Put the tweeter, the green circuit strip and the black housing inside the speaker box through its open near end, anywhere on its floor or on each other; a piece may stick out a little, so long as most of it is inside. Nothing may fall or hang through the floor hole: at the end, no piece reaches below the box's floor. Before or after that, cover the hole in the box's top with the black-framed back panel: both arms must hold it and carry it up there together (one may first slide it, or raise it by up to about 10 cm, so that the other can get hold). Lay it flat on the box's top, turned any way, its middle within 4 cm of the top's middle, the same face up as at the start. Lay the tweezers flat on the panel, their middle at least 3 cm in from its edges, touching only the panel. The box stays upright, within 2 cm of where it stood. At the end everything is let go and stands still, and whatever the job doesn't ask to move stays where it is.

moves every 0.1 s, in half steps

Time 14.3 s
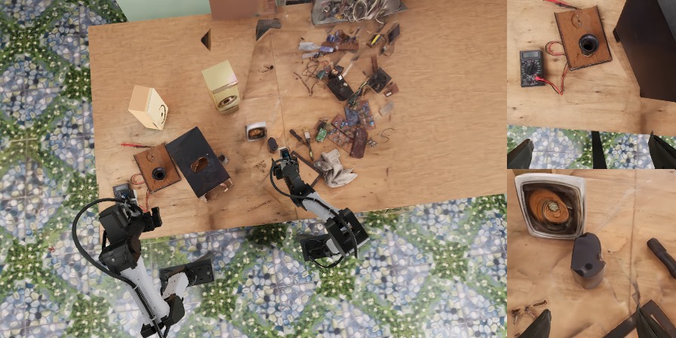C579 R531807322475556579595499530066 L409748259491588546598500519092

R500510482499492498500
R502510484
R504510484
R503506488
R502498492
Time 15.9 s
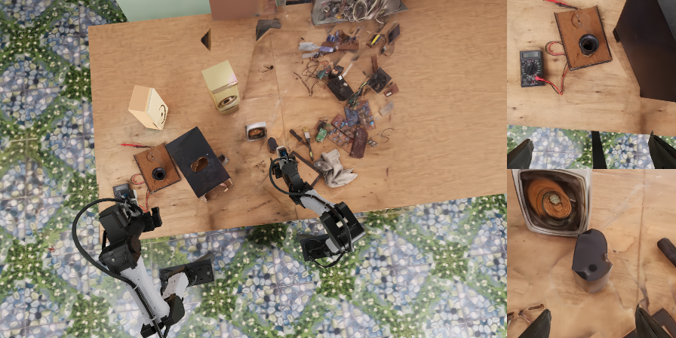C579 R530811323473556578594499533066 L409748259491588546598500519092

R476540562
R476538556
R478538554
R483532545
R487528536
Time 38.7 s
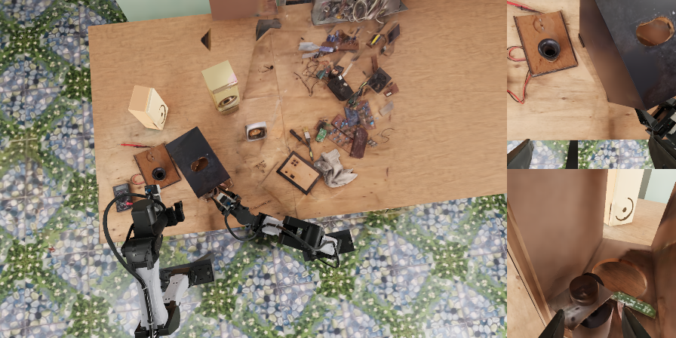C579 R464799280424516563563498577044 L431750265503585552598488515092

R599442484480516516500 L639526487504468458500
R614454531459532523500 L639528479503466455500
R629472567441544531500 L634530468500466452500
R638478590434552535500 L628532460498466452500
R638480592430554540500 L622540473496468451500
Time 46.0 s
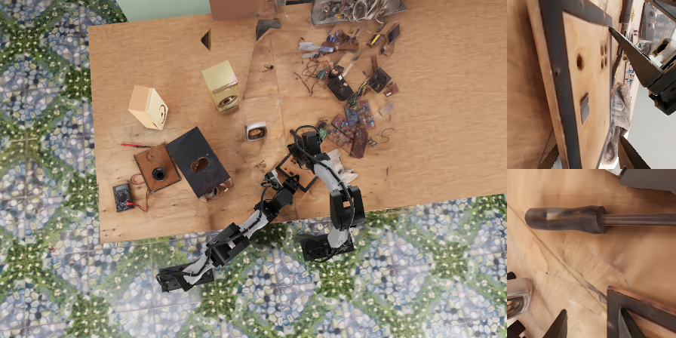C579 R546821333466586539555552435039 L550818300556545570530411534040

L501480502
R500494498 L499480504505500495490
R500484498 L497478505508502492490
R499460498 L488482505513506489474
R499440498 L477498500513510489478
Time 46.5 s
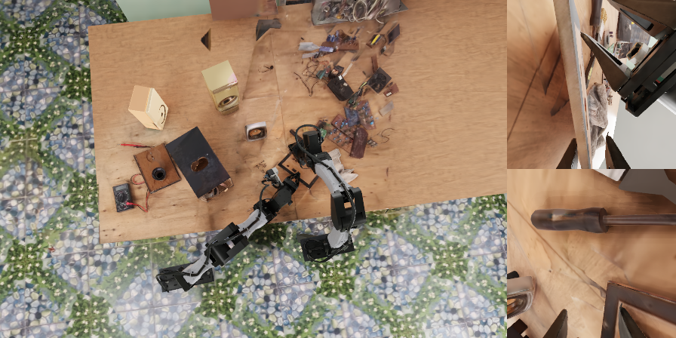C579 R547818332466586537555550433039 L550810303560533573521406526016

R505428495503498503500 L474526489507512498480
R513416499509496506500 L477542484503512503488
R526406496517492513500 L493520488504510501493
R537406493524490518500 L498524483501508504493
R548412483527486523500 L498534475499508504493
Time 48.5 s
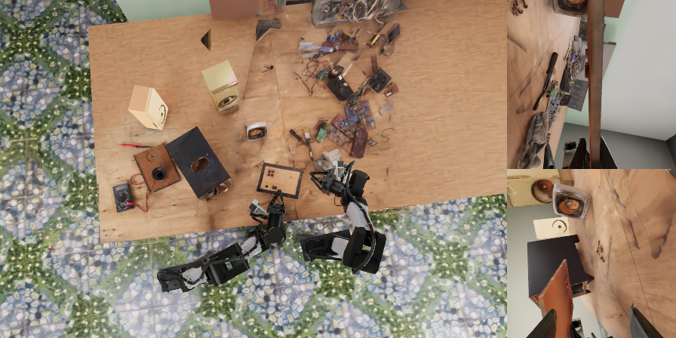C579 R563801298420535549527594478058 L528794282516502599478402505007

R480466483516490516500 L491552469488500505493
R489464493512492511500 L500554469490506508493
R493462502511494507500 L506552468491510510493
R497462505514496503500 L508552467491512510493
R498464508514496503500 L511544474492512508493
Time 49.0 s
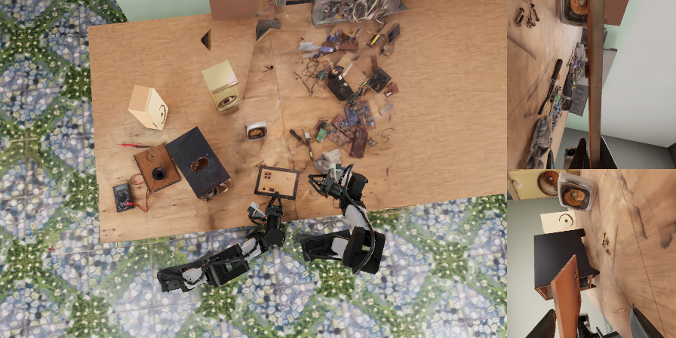C579 R561800296417530547522595479058 L526797280514504599479403507007

R498464508514496503500 L511534482494510507493
R499472506512496503500 L506524491497506505493
R499478506508498500500 L505518497497504503493
R500484506506500500500 L502516499
R502490509 L500514498
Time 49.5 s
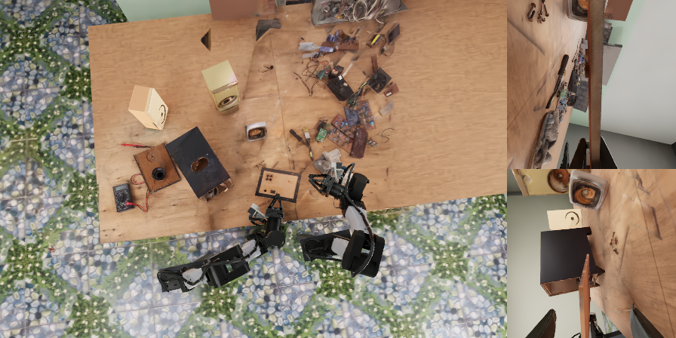C579 R561797296416527548521596484058 L527799278517506598480403510007

R502494507 L498512500
R501498504 L498512500
R501498504 L500510500
R501498504 L500508500
R501500504
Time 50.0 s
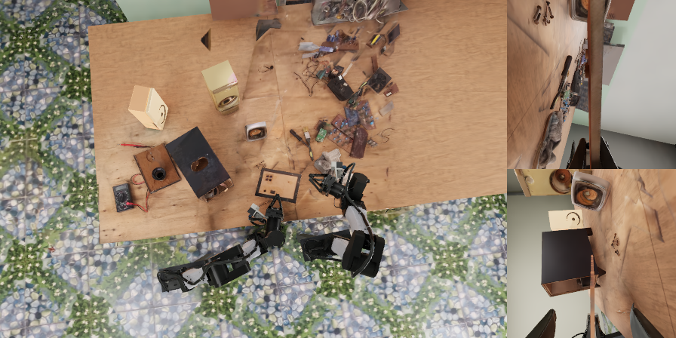C579 R561796297416526548521596484058 L527801278517507598481402510007

hold
hold
hold
R492506500
R484508500
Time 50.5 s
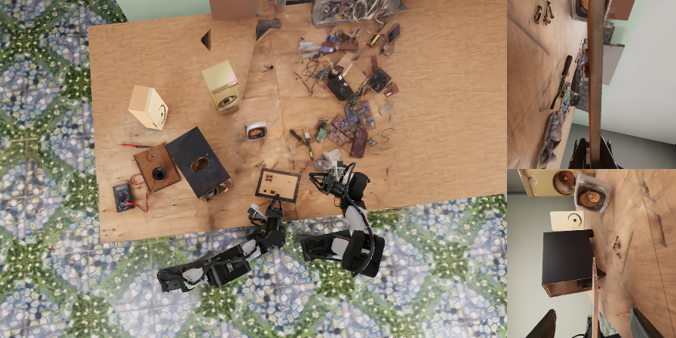C579 R561795298416525549522597488058 L527801278517507598481402510007

R467518494493504502500
R452532486487506503500
R453542482478508505500
R460542488474510506500
R468540494476510504500
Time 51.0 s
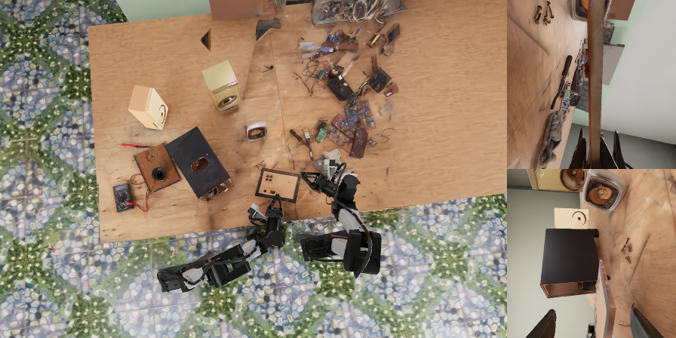C579 R553794299416522549522597494058 L527801278517507598481402510007

R470540495479508503500
R479538493481508501500
R484536490482508500500
R492532490484508498500
R497530489488506499500
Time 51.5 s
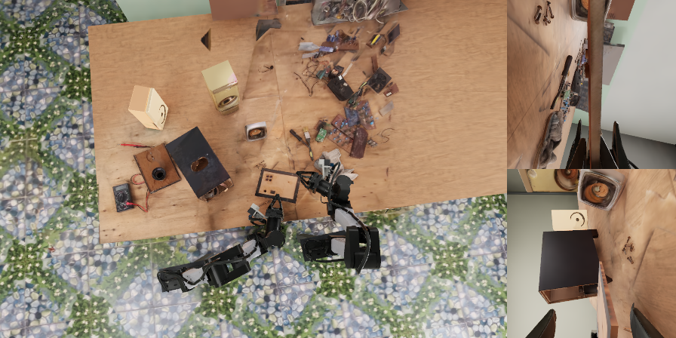C579 R548796300417523550520597489058 L527801278517507598481402510007

R501528488490504500494
R501528486490504500494
R500528484488502499500
R500528485490502498500
R500520490492502498500
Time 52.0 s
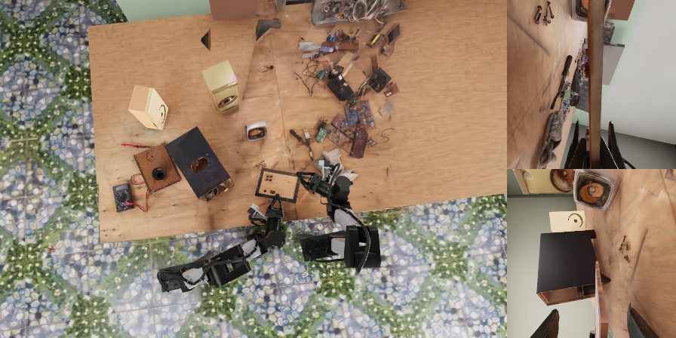C579 R548798299417525551520597486053 L527801278517507598481402510007

R500514494
R499508496498500500483
R499504498498500500483
R500502498500500500492
hold
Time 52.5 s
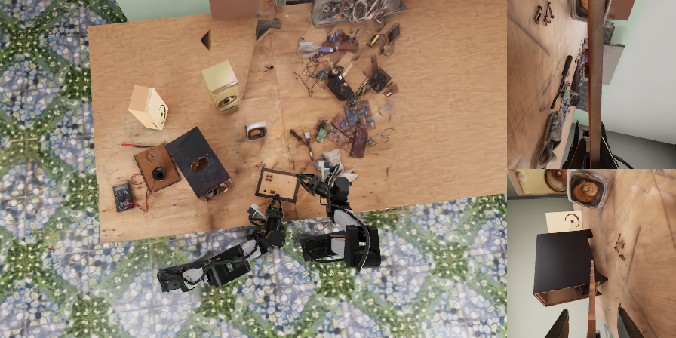C579 R548800298418526550521596483037 L527801278517507598481402510007

hold
hold
R500498500502500500493
R500498500502500500492
hold
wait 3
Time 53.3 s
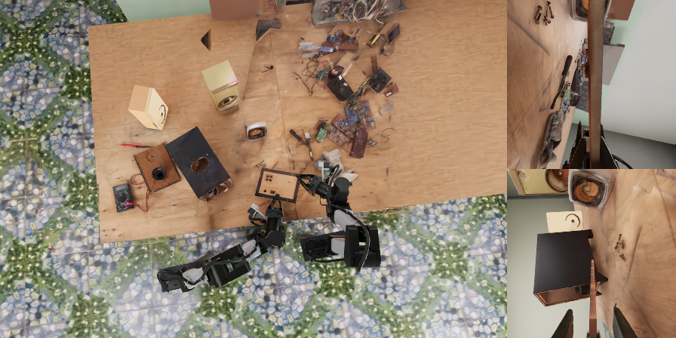C579 R548799298418526551521597484030 L527801278517507598481402510007

R500500500498500500470
R500500500498500500470
R500500500500500500490
R500498500498500501494 L500496500
R500498500498500501494 L500496500
R500498500498500500494 L500496500
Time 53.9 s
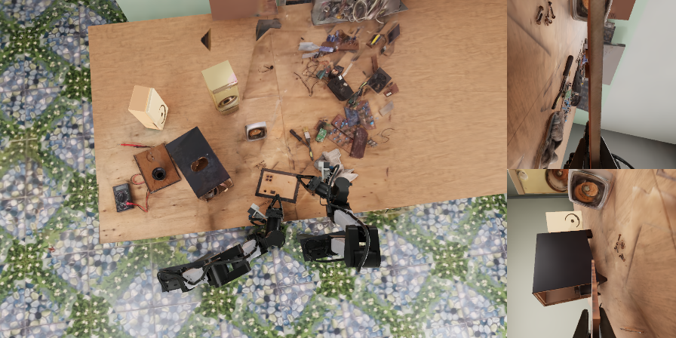C579 R548800298418526551521597485006 L527801278517508598482402511007

L500496500
L500496502
L500496502
L500496502
L500496502
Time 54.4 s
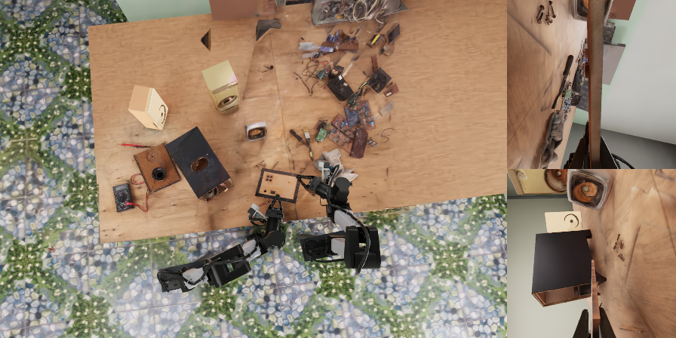C579 R548800298418527551522596485006 L527801278518508598482402511007

L500496502
L500496502
L500496502
L500496502
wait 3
L500496500502500500514
L500498500500500500509
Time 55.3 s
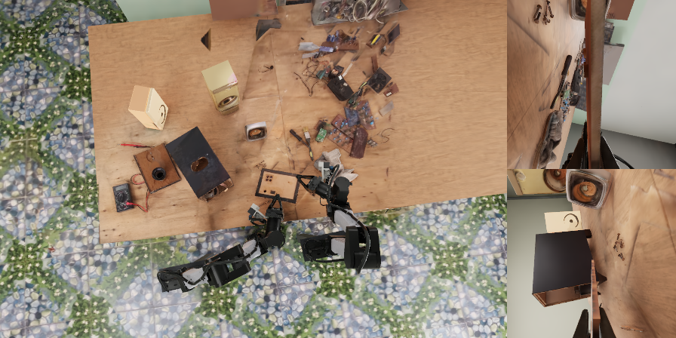C579 R548800298418527550521596482006 L527800278517506598481402510013

L500500500500500502506
R499496504508498500494 L496508499
R500496502509498498494 L496508499
L496506499
L498504500
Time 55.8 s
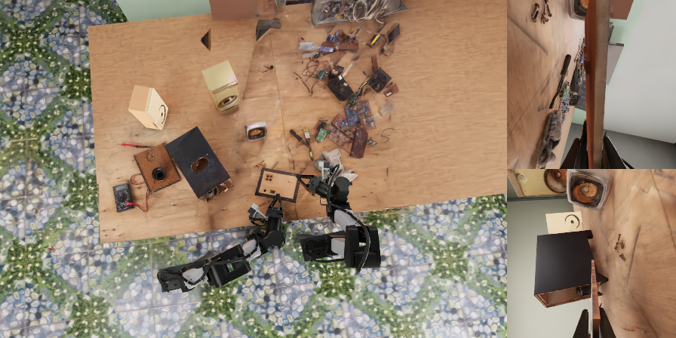C579 R548799298418526551520596483006 L527800278517507598482402510016

L492504500500500500504
L483504502
L466508506498500500513
L449516508498500501511
L430516515498496501505
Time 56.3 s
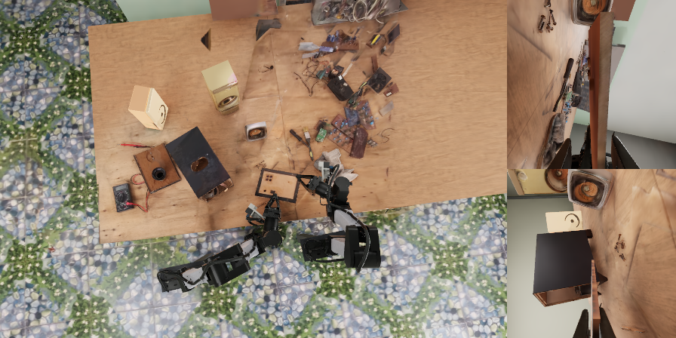C579 R548799298418526550521596484006 L525802278518507598482402510030

L423510518496492501500
L420512515495492503500
L421510511494492500500
L436510509494492499496
L451506506497494497500
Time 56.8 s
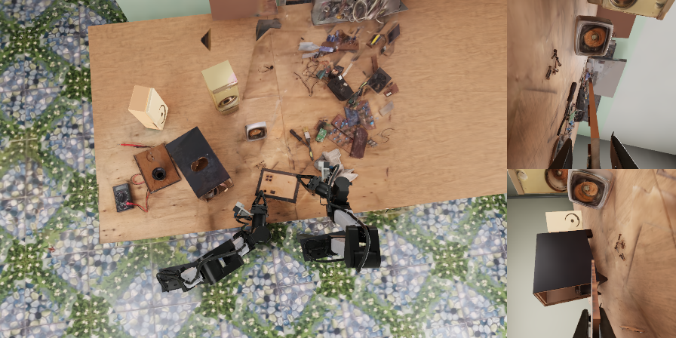C579 R548799298418526550521596484006 L510805282511511599485402513028

L471502501
L480502499
L486498499
L486498499
L486498499
L485498500
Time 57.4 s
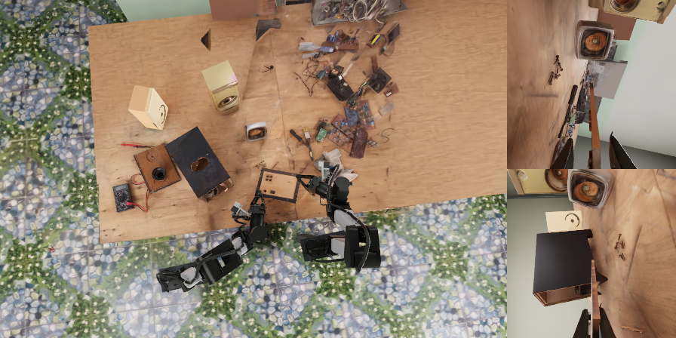C579 R548799298418526550521596484006 L508805282511512599484402513027

L487498501499498496473
L492498500499500498473
L496500499500500498493
L498500500500500500494
L498500500500500500494
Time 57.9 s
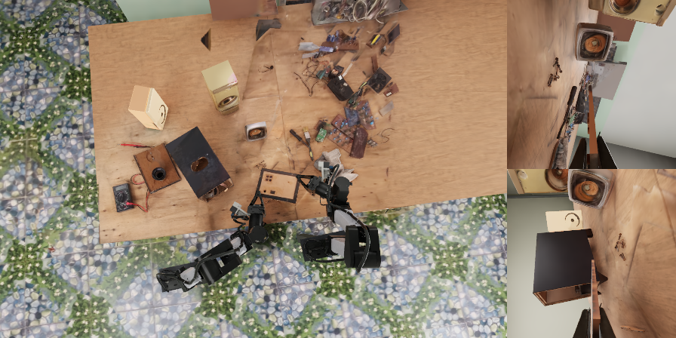C579 R548799298418526550521597484006 L507805282511512599484402513007

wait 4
R498486501501500502494 L496484499501498502494
R493472502 L494468499
R484434504506496508494 L485426500506496508494
R475400508510494511494 L479390501510494511494
R467366515513492516494 L470354503513490516494
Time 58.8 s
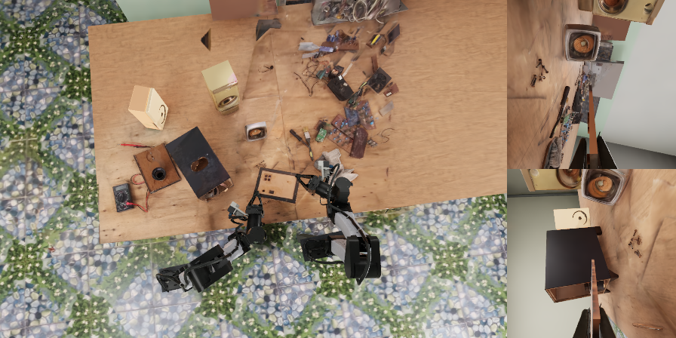C579 R546790298416522549517597486006 L504794281510511599487402512007

R463350516514490518494 L468334502516488516494
R457350516514490518494 L462336503516488516494
R452356519512492517494 L459342506516488516494
R440370524511494515494 L447358514515488516494
R431382528509498515494 L438370517513490514494
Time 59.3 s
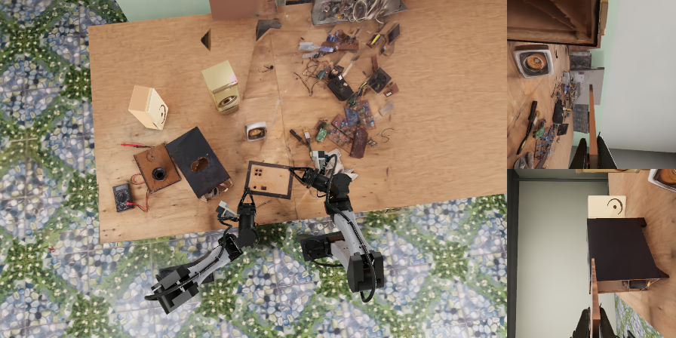C579 R535764300410509543508600496006 L494766281504504600497400504007

R416402531505500512494 L422390524512492511494
R406418536503500511494 L411406527510492511494
R389438538502502509494 L395430531506494508494
R377456539500502506494 L383448532504494507494
R366474541 L371470536503496503494
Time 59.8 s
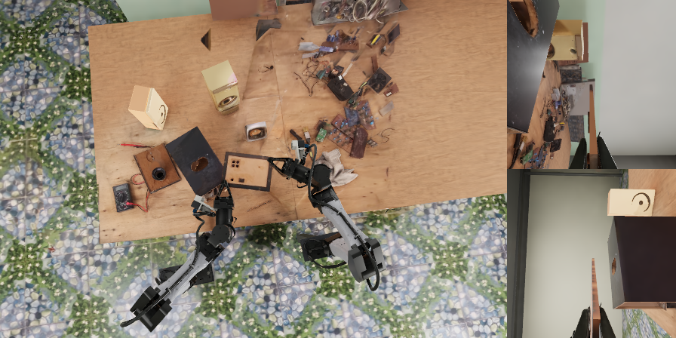C579 R512752306409503541503600500006 L473752286501500600502400500007

R359484543 L365480536
R355492542 L363488538
R356492540500504502494 L363488538
R360494539 L367490537501498502494
R362494540 L368490535
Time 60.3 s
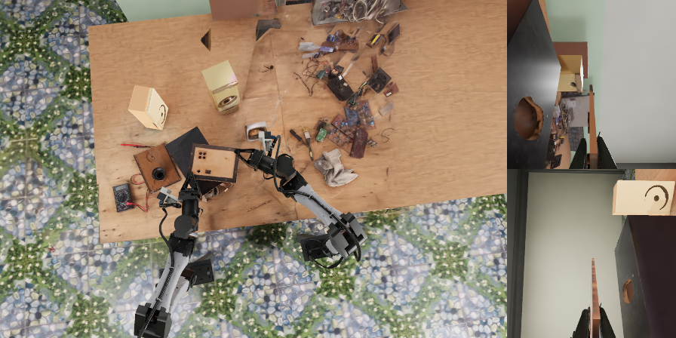C579 R485751313409503541503600500006 L446751293499501600502400501007

R384508535 L391506532
R407522534500504500494 L414520532
R443542531 L449540531
R464556528 L470552528
R480548522 L486544523
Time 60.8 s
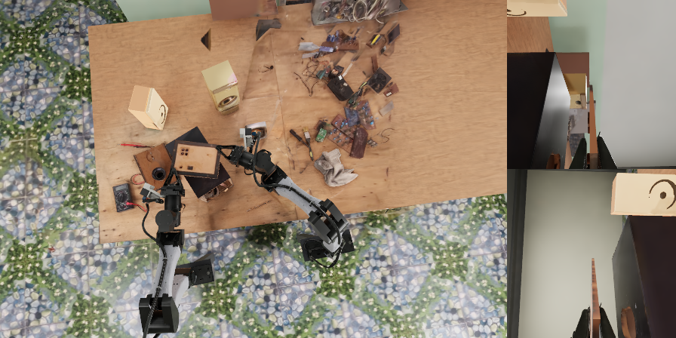C579 R468757318408502540503600501006 L428757297499500600502400500007

R487538519 L491532518
R492522515 L497516514
R493514513 L497508512
R495510511 L497504512
R495510511 L497504512
R495510511 L497504512
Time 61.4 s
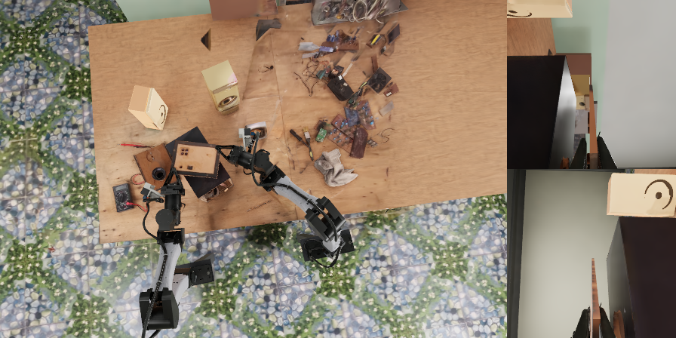C579 R467760319408503540503600500006 L428760298499500600502400500007

R495510511 L497504512
R496508509 L500502510
R494500507 L500494506
R495496503 L501490504
R497492503 L501488504
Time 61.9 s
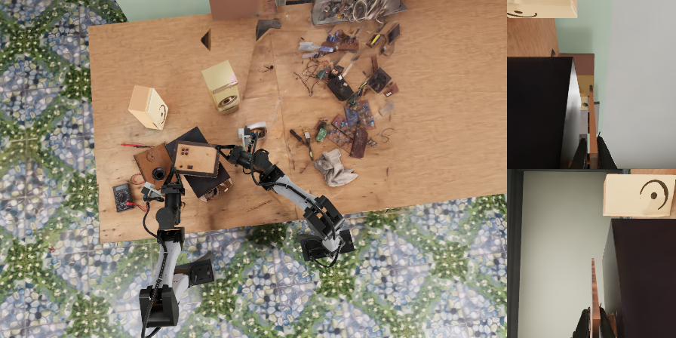C579 R467762320409504540504600499006 L427762299498502600501400502007

R497492503 L501488504
R498492501 L501488502
R498494501 L501488502
R500496502 L501490502
L501490502
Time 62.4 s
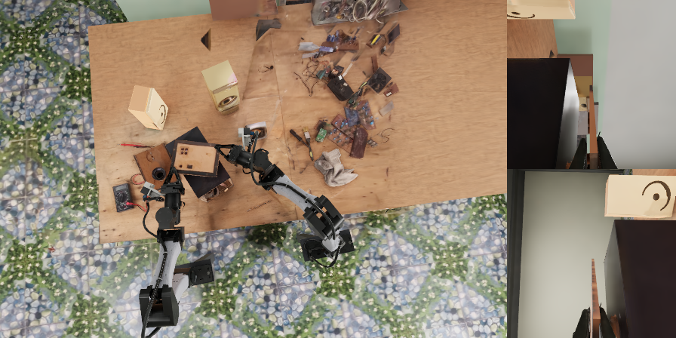C579 R466761320409503541503600500006 L427761299498501600501400501007

L500494502
L500496502
hold
hold
R500506500 L500502500
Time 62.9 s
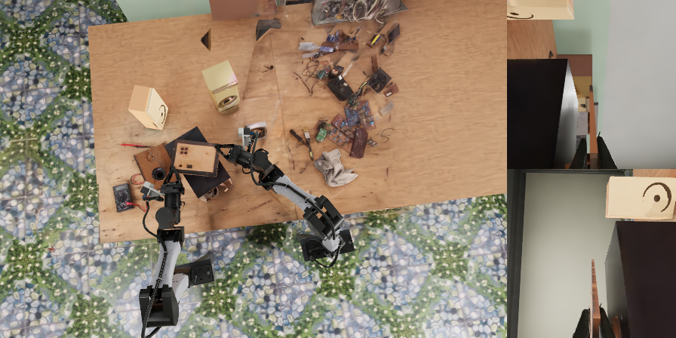C579 R466761321409503541503600500006 L427761299498500600502400500007

R500510500 L500508498
R502520500 L505520497
R502530499 L511530499
R503542497 L509542496
R501552494493498496494 L508552492492500498494
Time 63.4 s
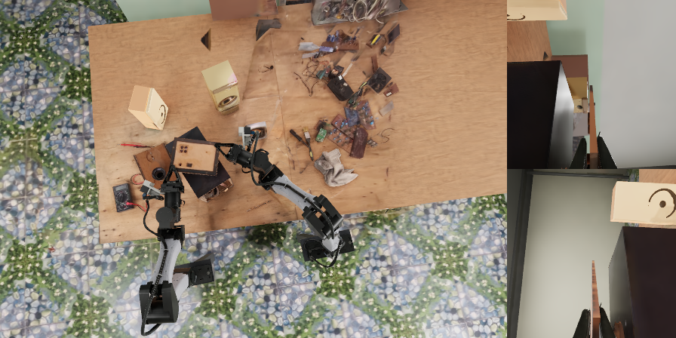C579 R466760322410499543501600504006 L427760301498496600503400496007

R502556492491496496494 L507554489490500498494
R502554490491496494494 L507552489491500496494
R502546490491496494494 L509548488491500496494
R502542490491496494494 L509542488491500496494
R502540490491494494494 L507540487491500496494
